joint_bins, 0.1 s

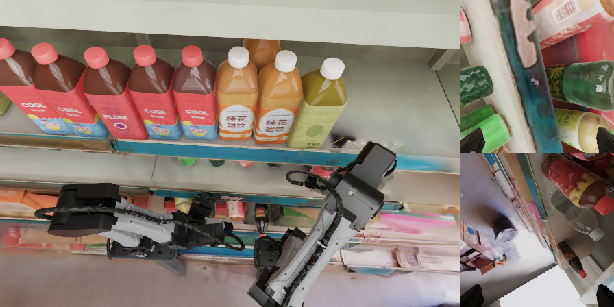R joints -36 48 77 -87 15 -110, 99 -355 617, 27 -51 -82, 87 -23 43, 93. L joints -85 75 16 -12 -48 29, 139 48 347, 75 -16 -64, -61 21 -77, 93. Camera -146 -45 1236, 49 2 -87, 6 -100 1

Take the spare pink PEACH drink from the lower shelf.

130 127 126 128 128 127 255 122 155 130 151 120 138 255
